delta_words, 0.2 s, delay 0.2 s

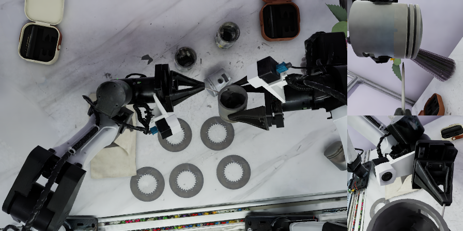R 133 605 56, -93 36 -9, 6 38 92, 57. L 67 664 95, 99 -14 5, 15 88 -44, 2. Camera 865, 2 100 5, 100 -2 0

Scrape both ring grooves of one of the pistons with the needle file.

R close 40 L down 1 near 8 cw 3 tipleft 1 close 2
